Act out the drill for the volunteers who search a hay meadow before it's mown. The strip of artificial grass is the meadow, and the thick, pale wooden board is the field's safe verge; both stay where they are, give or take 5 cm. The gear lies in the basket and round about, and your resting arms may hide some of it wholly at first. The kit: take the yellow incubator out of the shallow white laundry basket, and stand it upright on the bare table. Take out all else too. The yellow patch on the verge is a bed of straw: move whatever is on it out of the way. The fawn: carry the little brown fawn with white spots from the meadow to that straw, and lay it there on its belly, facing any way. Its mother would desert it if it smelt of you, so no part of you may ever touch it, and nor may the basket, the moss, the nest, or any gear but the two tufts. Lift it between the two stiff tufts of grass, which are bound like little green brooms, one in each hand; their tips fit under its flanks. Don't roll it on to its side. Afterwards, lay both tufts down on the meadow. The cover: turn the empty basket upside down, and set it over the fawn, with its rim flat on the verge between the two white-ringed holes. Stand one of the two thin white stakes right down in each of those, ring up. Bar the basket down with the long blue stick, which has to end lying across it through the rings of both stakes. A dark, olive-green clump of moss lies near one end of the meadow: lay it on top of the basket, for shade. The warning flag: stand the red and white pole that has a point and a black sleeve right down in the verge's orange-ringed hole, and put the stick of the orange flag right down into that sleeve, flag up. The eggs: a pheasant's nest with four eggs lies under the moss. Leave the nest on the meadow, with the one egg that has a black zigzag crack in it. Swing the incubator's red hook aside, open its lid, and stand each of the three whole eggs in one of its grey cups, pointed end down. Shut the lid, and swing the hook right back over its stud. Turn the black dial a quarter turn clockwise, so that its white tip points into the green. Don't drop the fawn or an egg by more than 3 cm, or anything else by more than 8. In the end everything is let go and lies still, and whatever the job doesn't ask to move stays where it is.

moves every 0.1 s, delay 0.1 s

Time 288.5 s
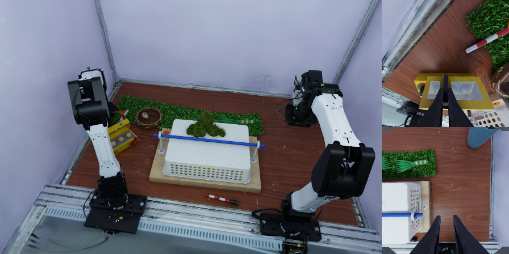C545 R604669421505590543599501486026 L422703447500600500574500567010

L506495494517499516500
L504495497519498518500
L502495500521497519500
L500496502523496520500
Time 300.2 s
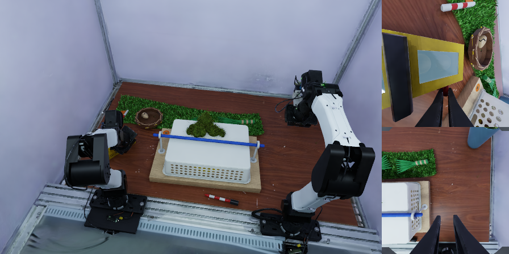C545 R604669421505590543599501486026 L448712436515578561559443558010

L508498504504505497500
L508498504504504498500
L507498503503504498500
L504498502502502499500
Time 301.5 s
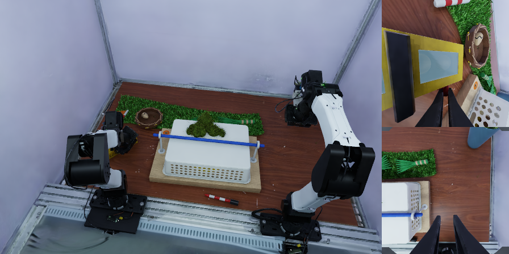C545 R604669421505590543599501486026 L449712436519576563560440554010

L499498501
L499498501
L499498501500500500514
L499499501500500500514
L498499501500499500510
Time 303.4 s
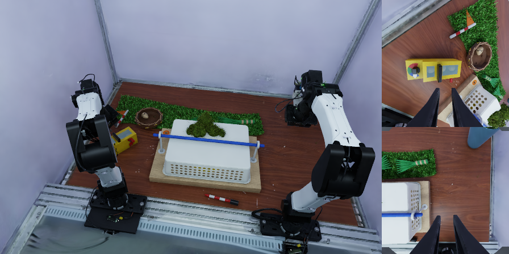C545 R604669421505590543599501486026 L428692433508595530568473569024

L467541469465508510500
L480530475477507507500
L489515482486505505500
L494504487493503503500
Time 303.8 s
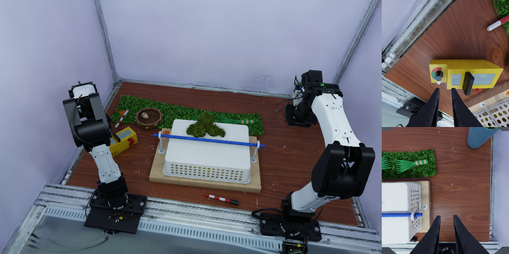C545 R604669421505590543599501486026 L420701428501600505573496568024

L497502489494501502500
L498502490495501501500
L498502490495501500500
L499502492496500500500
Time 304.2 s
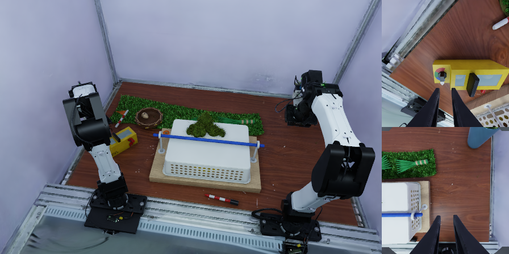C545 R604669421505590543599501486026 L420701427500600503574498567024

L500502494497500500500
L500502497
L501502498
L501502499
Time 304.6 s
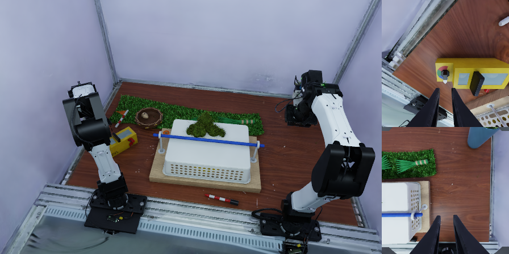C545 R604669421505590543599501486026 L419701425500600501574500567024

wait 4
L500508499
L500514499
L500514500
L498513503
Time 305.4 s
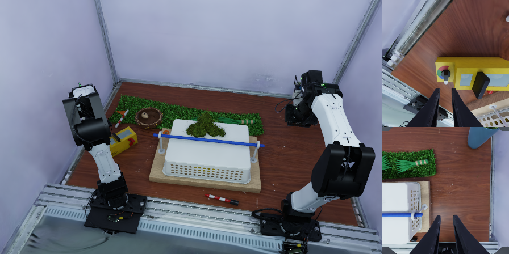C545 R604669421505590543599501486026 L420705424501600498574501567024

L497510505
L497511505
L497510504
L497508504
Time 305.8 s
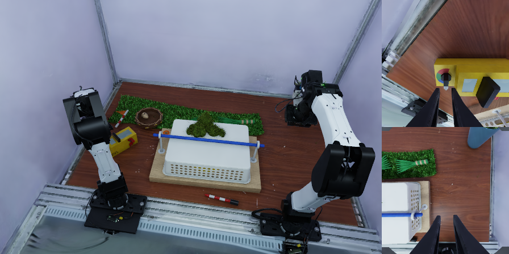C545 R604669421505590543599501486026 L420708424501600498574501567024

L497507504
L497508504
L498509503
L498506503
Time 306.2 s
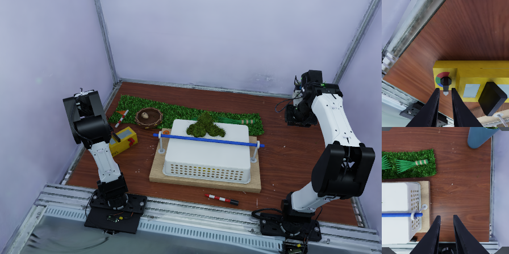C545 R604669421505590543599501486026 L420710424500600499574501567024

L498503503
L497501504
L498501503
L498501503
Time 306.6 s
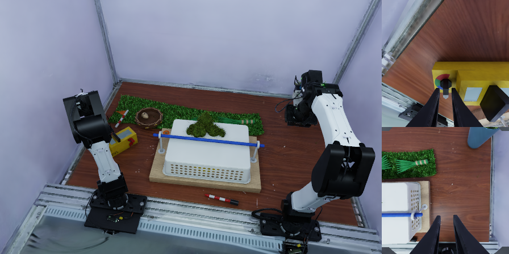C545 R604669421505590543599501486026 L420711424500600499574500567024

L498501502
L499500502
L499500501
hold
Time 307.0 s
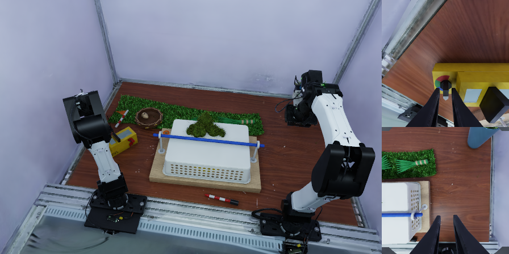C545 R604669421505590543599501486026 L419711425500600500574500567024

hold
L500500500500500500484
L501500500500500500484
L500500500500500500492
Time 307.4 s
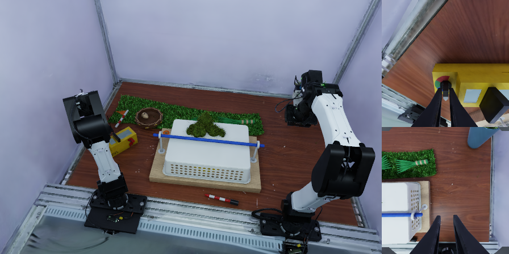C545 R604669421505590543599501486026 L419711425500600500574500567009

hold
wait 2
L500500499499506500500
L500500500500512500500
L500500499499525500500
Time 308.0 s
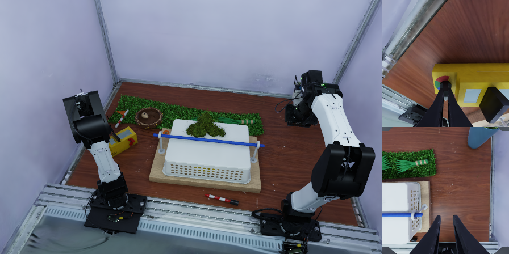C545 R604669421505590543599501486026 L419711425500600500576500565009

L500500499499536500500
L500500499499543500500
L500500499499547500500
L500500499499549500500
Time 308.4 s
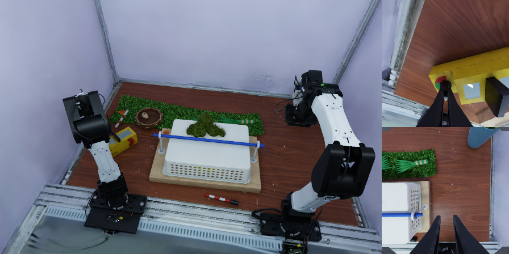C545 R604669421505590543599501486026 L419711425500600500594500534009

L500500499499550500500
L499500499499551500500
L500500499499551500500
L500500499499551500500
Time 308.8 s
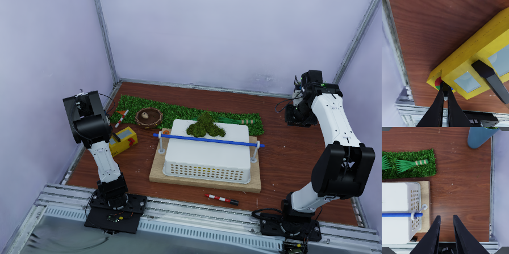C545 R604669421505590543599501486026 L419711425500600500599500487009

L499500499500551500500
L499500499500548500500
L499500499500545500500
L499500499500535500500
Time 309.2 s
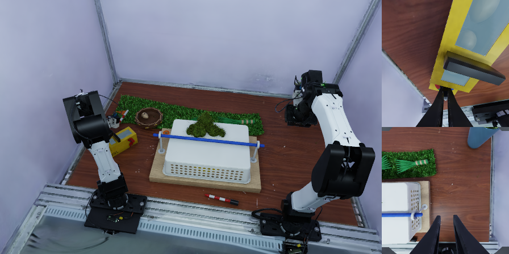C545 R604669421505590543599501486026 L419711425500600501582500443009

L499500499500526500500
L499500499500516500500
L499500499500509500500
L499500499499504500500
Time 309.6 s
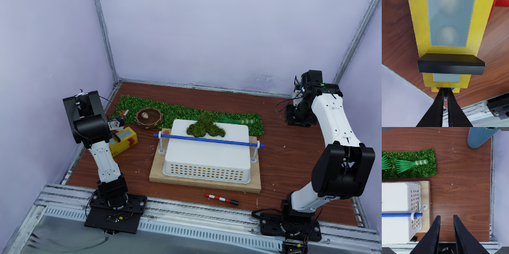C545 R604669421505590543599501486026 L419711425500600500569500427009

hold
hold
hold
L499500499500500500512
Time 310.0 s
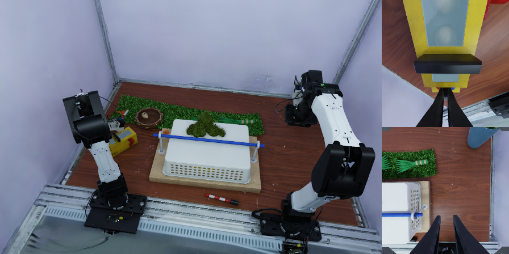C545 R604669421505590543599501486026 L419711425500600500567500426009

L499500499500499500512
L500500500500499500508
L503500501
L503499501
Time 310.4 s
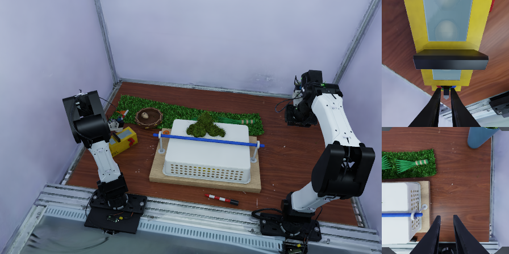C545 R604669421505590543599501486026 L418711425499600500568500427020

L502499501
L502489501
L502479501
L506465499501501500508
L509454499502502500508
L530450489502506501500
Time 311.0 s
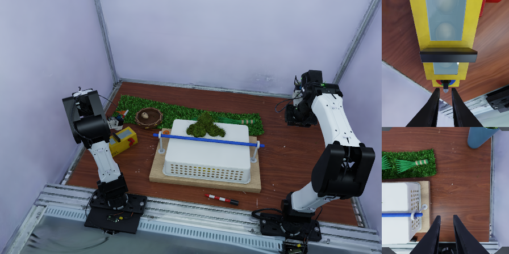C545 R604669421505590543599501486026 L418705425499600500567500426028

L548452478500510501500
L563457469499513501500
L564460464498512501500
L563468463497511501500
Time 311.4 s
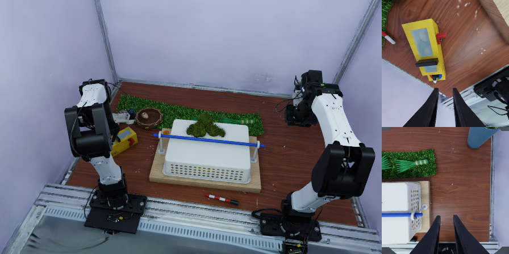C545 R604669421505590543599501486026 L436691420498600503552503415028

L563475464498510502500
L562482465498509502500
L561485466499507503500
L560489469500505503500
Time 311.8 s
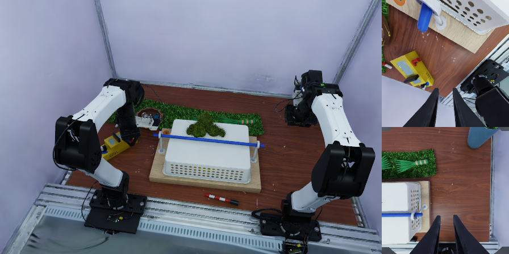C545 R604669421505590543599501486026 L459686409496600500531501405028

L560492471502504502500
L562497472502504502500
L564498474502505502500
L567498475502506501500
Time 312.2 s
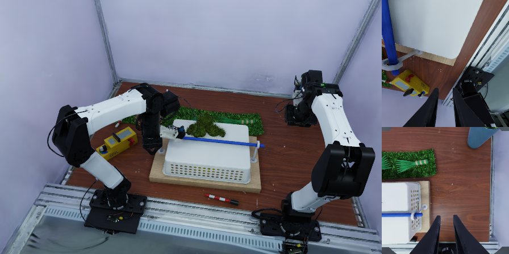C545 R604669421505590543599501486026 L480686397492600500514501401028

L570498477503506500500
L572501476503507499500
L573504476502509498500
L572508475501510498500
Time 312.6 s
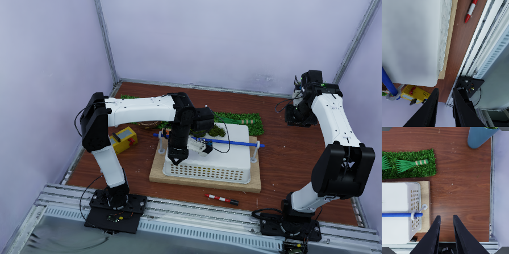C545 R604669421505590543599501486026 L503687388488599502499502400028

L572511475501511498500
L570518474500511499500
L568524474500512499500
L565531475499512499500
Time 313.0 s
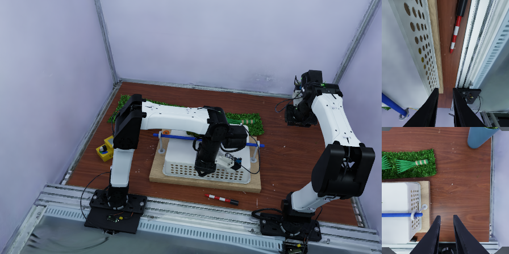C545 R604669421505590543599501486026 L525694380486599504484502401028

L564534475499512499500
L553529480498511498500
L542522483498509498500
L524510490499506498500
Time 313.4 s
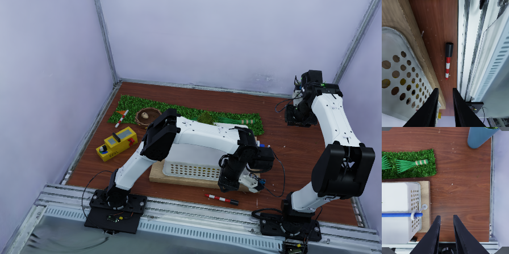C545 R604669421505590543599501486026 L542706373485599505473501404028

L513501494499504498500
L505497498
L504497498
L504497498
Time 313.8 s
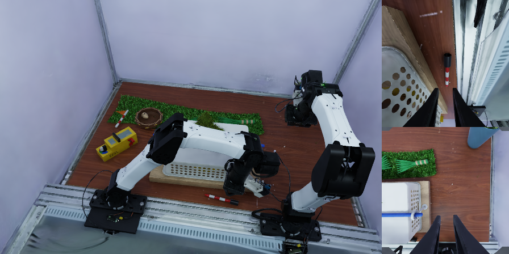C545 R604669421505590543599501486026 L544707372486599505471501404028

L504497498
L502499498
L500501498
L499501498
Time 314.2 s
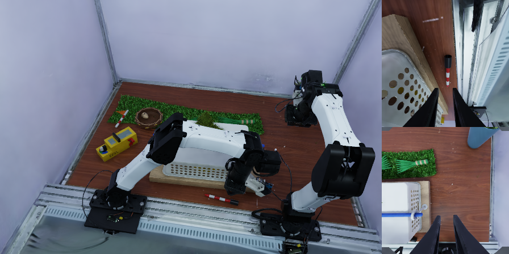C545 R604669421505590543599501486026 L546706372488599505470501405028

L499501498
hold
hold
hold
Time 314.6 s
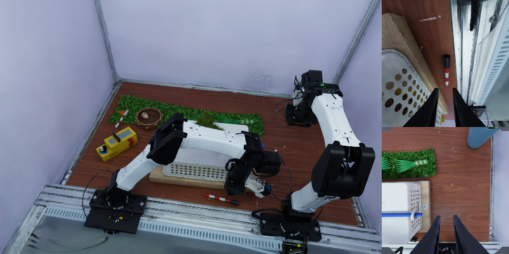C545 R604669421505590543599501486026 L545706372487599505470500405028

hold
L499509501
L499519501
L498528501500498500500
L498530501
L501528501
L503522501500498497500
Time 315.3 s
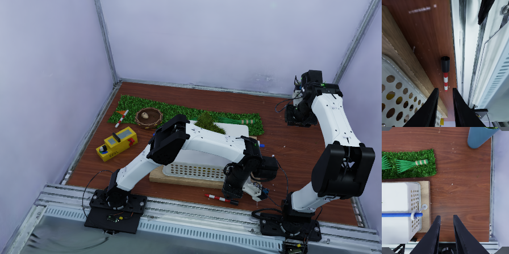C545 R604669421505590543599501486026 L543713372485599504470500405028

L503519501500498497500
L503516501
L502515502
L501515502
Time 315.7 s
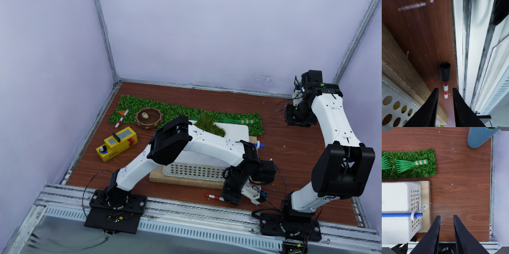C545 R604669421505590543599501486026 L544717372487599504470500405028

L500513502
L499513501
L499513501
L498512502
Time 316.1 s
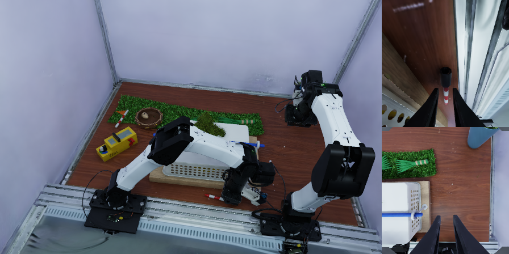C545 R604669421505590543599501486026 L544720372487599504470500405028

L498510502
L499508502
L499506501
L498506501
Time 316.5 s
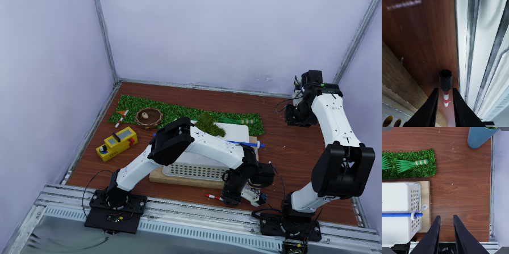C545 R604669421505590543599501486026 L544721372488599504470500405028

L498505501
L499503501
hold
hold
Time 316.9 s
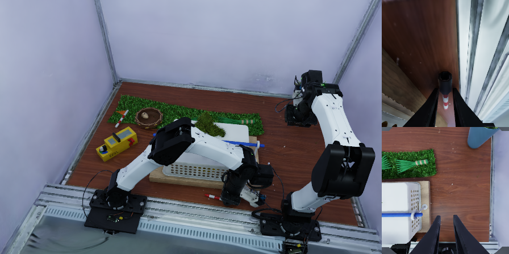C545 R604669421505590543599501486026 L544722372488599504470500404028

hold
hold
hold
L499500500500500501472
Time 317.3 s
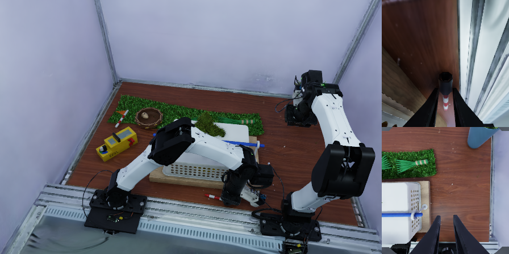C545 R604669421505590543599501486026 L544722372488599504471500404028

L499500500500500501472
L500500500500500501486
L500500500500500500492
L500500500500500500492
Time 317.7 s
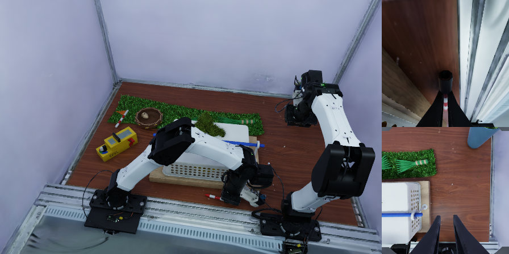C545 R604669421505590543599501486026 L544722372487599504471500404009

L500500500500500500492
L500489500
L500477500
L489460504501498499492
L479446508501495496492
L461435515502491493492
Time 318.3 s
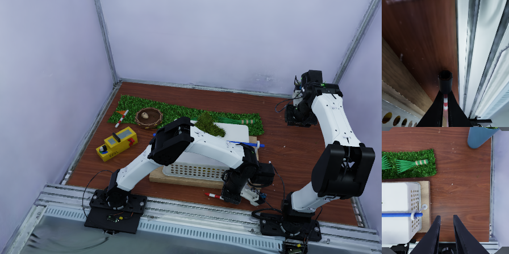C545 R604669421505590543599501486026 L542718372486599504472500404009

L450426521503489490492
L446426527504488487492
L446433529506489486492
L446441534509491485492
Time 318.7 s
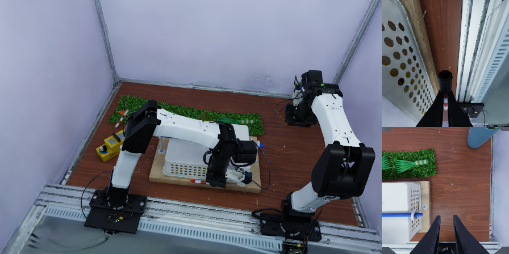C545 R604669421505590543599501486026 L526697378497600504484504401009

L446446537511493484492
L448451545515495481492
L449453550519498478492
L453459557523499476492
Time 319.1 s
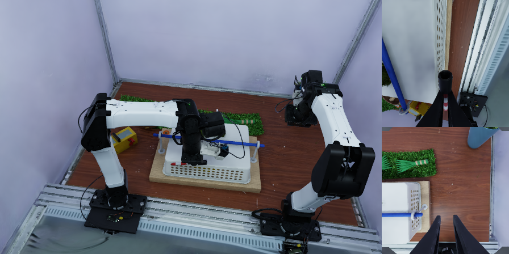C545 R604669421505590543599501486026 L508682390512598514496515401009

L458462562526499475492
L466468568529498473492
L471471572532498472492
L479477573531498471492
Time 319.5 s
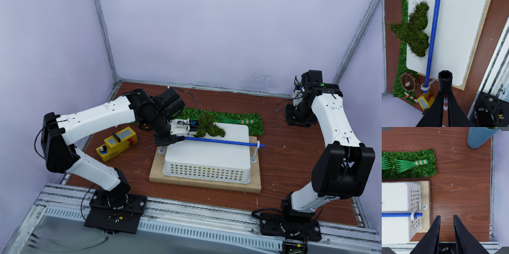C545 R604669421505590543599501486026 L490676410531588537514534407009

L487477572531500469492
L497480569528502466492
L503482566526505463492
L510483559521509460492
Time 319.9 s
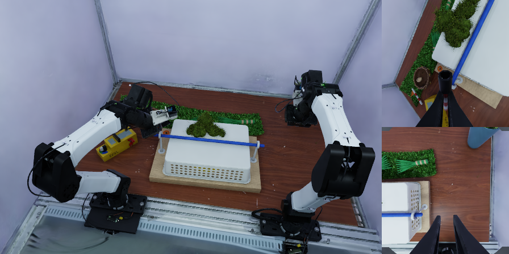C545 R604669421505590543599501486026 L479681430545571554537540416009

L514484554517512458492
L517483546513514457492
L518484539510515457492
L517482531506516458492
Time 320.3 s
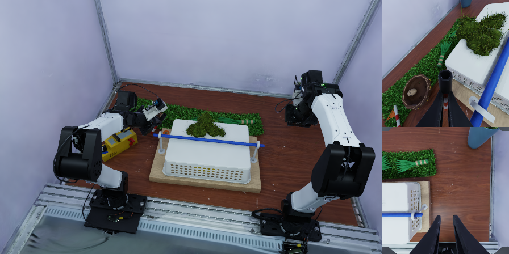C545 R604669421505590543599501486026 L479690445568552551549520415009

L516481527504517459492
L513484520505516466492
L510487514506514473492
L508484506511511483491
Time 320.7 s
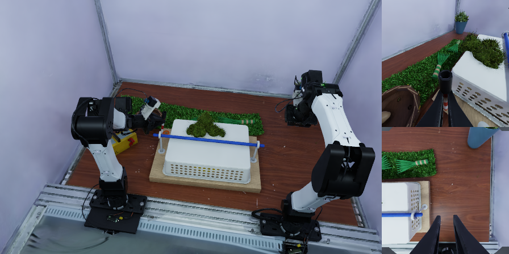C545 R604669421505590543599501486026 L482695453587528541544495410009

L505487502511507491492
L503491499510504496492
L502494499509503498492
L501494499508502499492
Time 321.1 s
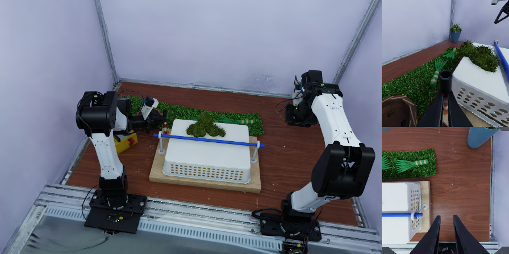C545 R604669421505590543599501486026 L484695453590520538539495408009

L501493499507502499492
L500492498506501499492
L500491498506501499492
L501491498506501499492
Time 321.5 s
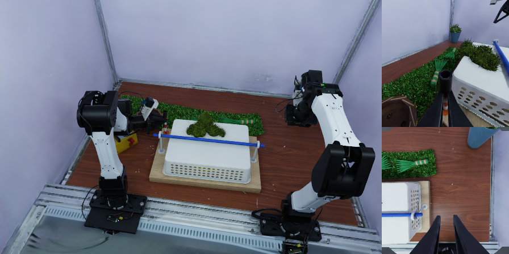C545 R604669421505590543599501486026 L484696453591520538539496408009

L501491499505502499492
L501491499505502499492
L500492500504501499492
L500493500504501500492
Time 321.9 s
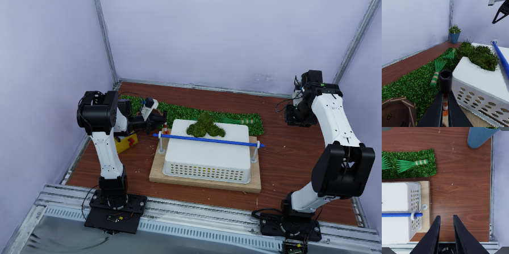C545 R604669421505590543599501486026 L484695453591518537538498408009

L500495500
L499496500
L499497501
L499498501
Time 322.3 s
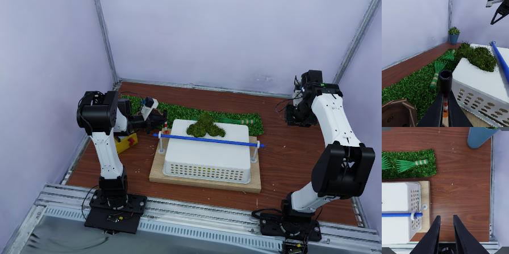C545 R604669421505590543599501486026 L484694453591517537537499407009

hold
hold
hold
L500501501
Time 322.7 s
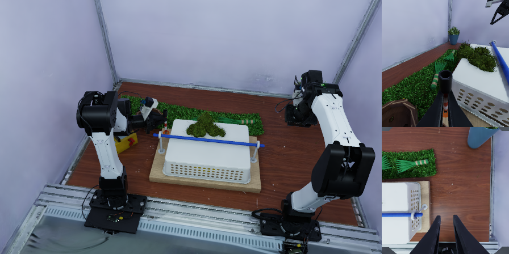C545 R604669421505590543599501486026 L484694453591517537538500407009

L500502501
L500503501
L500504501
L500506501
L500508501
L500510501
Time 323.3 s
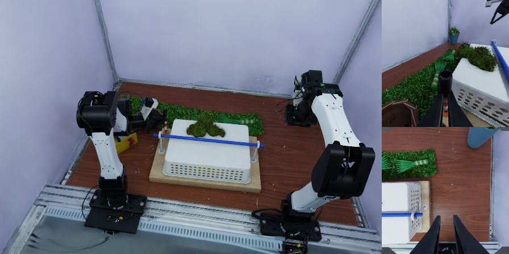C545 R604669421505590543599501486026 L484694453591517537537501407009

L500511501
L500511500
L500509500
L500508500
